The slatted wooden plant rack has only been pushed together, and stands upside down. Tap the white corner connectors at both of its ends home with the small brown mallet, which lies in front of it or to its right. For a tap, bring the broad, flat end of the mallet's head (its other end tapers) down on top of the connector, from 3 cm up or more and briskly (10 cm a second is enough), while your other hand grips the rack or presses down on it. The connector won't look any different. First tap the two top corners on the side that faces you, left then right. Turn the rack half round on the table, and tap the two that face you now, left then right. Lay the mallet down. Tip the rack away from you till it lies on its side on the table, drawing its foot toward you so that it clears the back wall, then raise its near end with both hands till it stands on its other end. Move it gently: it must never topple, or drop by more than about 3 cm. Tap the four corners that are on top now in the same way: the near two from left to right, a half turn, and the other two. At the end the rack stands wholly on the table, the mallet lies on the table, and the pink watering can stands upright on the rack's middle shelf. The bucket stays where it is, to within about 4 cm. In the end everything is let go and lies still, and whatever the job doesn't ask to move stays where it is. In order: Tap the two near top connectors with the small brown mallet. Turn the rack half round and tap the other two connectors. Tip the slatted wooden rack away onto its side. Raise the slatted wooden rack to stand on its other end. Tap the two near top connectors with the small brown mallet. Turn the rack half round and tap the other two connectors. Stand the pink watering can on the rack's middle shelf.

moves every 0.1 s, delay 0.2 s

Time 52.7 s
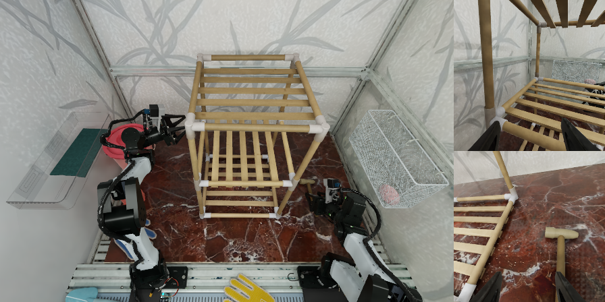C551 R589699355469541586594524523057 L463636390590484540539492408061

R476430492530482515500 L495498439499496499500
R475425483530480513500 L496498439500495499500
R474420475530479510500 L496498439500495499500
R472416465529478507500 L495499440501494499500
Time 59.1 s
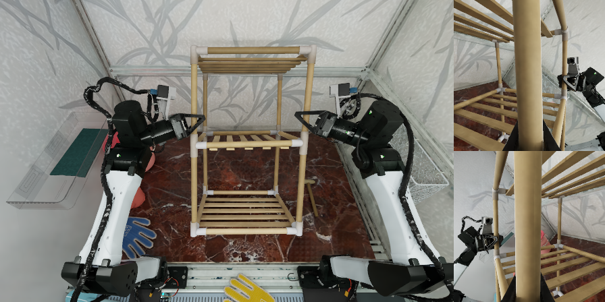C551 R550604370416504553542565563016 L483606369587507549541434437016

R502498520486498500490 L493492526489497499490
R502501520488498500490 L493495526490497499490
R502499520491498501490 L494495526493498500490
R502501519493498501490 L493496525495498500490
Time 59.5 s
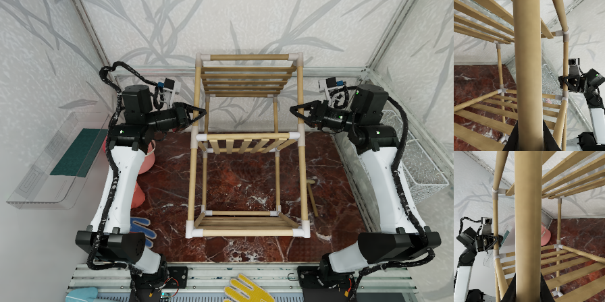C551 R550610379416518551543579543016 L483612379586520547542420457017

R501503519494498501490 L493499524496498499490
R501495510 L493493516
R502499510498498502490 L493497516500498499490
R502501511497498502490 L493500518498498499490
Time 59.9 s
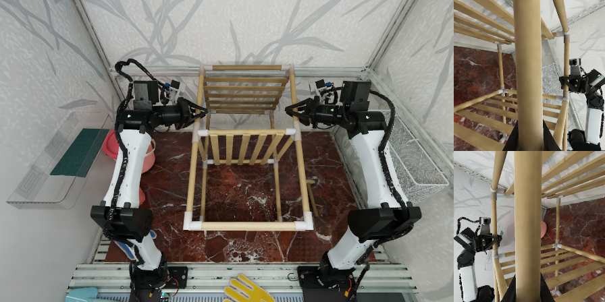C551 R550619388416528547544586526016 L483620388585530542543414473016

R502494509500498502490 L494495516
R502501511498498503490 L494503518499498498490
R502508512496498503490 L494509519496498498490
R502501508498498503490 L494503515498499498490
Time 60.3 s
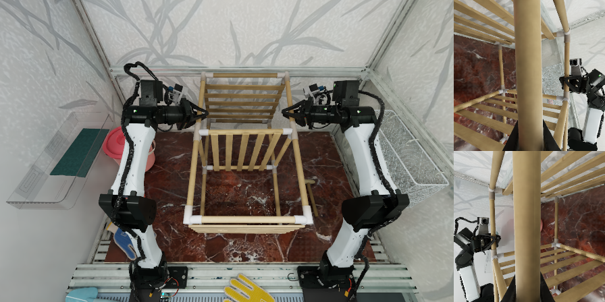C551 R550627394417534543544588516016 L483627393585535540545412482016

R502505510496498503490 L494508517497499498490
R501505508496498503490 L493508515497498497490
R501499505498498504490 L493502512499498497490
R501499504499499504490 L494502511499499497490
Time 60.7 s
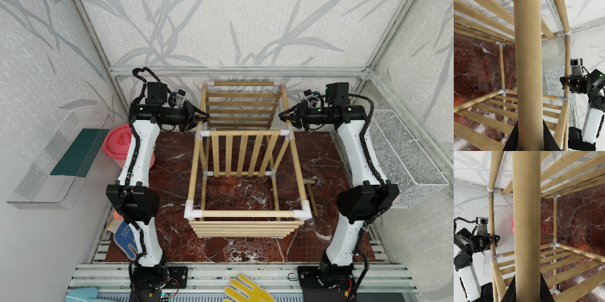C551 R550636399417539539545589507016 L483636398584540536545411492016

R502498503499499504490 L494502511499499497490
R502499504499499504490 L494502511499499497490
R501498504499498505490 L493500510499498497490
R501497503499498505490 L493498508500498498490
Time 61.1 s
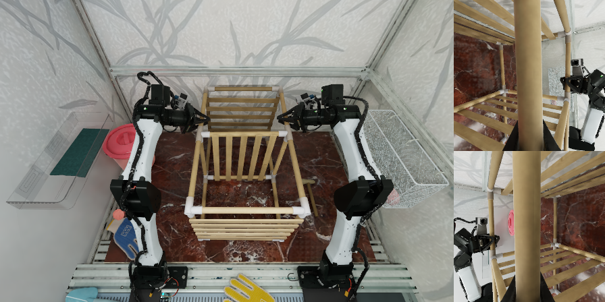C551 R550642402418542537546589500016 L483643401585542533545411497016

R501493502500498505490 L493494507501498498490
R501490501501498505490 L493492506502498497490
R501489501502498505490 L493491506502498497490
R501492501501498505490 L493494507501498497490
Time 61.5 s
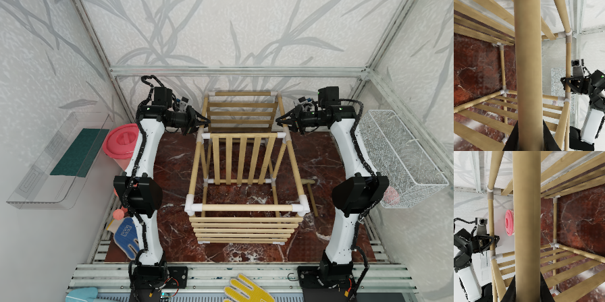C551 R550646404418544536546589497016 L483647403584543532545411501017

R501494502500498505490 L493495507501499497490
R501493502500498505490 L493495507501499497490
R501493501500498505490 L493495507501498497490
R501493500500498506490 L493494505501498497490
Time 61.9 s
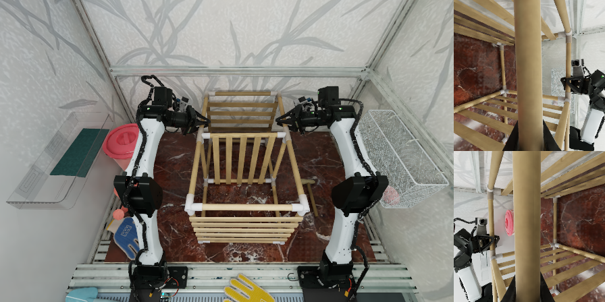C551 R550646404418544536546589497016 L483647403584543532545411501016

R501493500500498506490 L493494505501498498490
R501493500500498506490 L493494505501498498490
R500493500501498505490 L493494505501498498490
R500493499501498505490 L493494504501498498490
R500494499501498505490 L494494504
R500494499501498505490 L494494504
R500494499501498504490 L494495504
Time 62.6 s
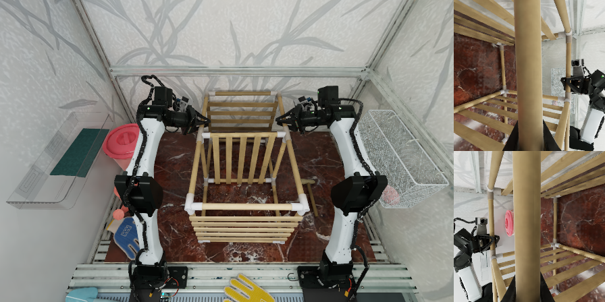C551 R550646404417544535545589497016 L483647404584543532545411501016

R501495499 L495494504
R501495499 L495494503
R501495499 L495494503
R501495498 L496494502
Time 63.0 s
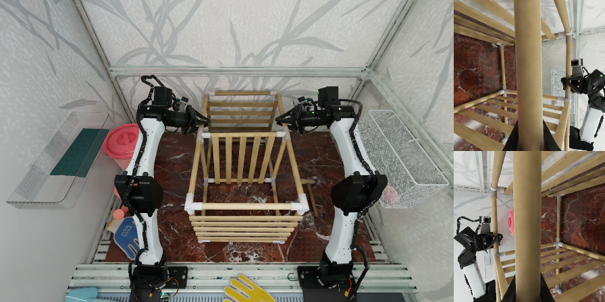C551 R550646405415541534543590497016 L483647404585543532545411501016

R502495498 L496494502
R502496498 L496495502
R502496498 L496495502
R502496498 L497495502
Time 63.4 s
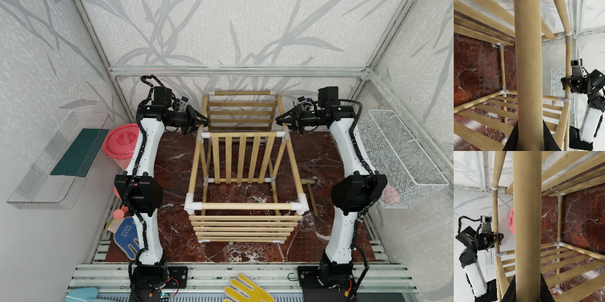C551 R550646405415540534542591497016 L483647404585543532545411501016

R502497499 L497496502
R502497499 L497496502
R501497499 L496496502
R501498499 L496497501
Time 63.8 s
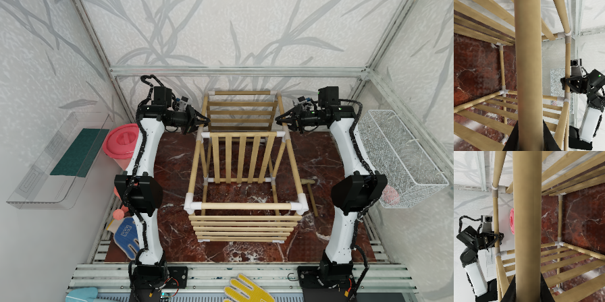C551 R550645405415540534542591498016 L483647404585542532544410501017

L496498501
L496499501
L496499501
L496499501
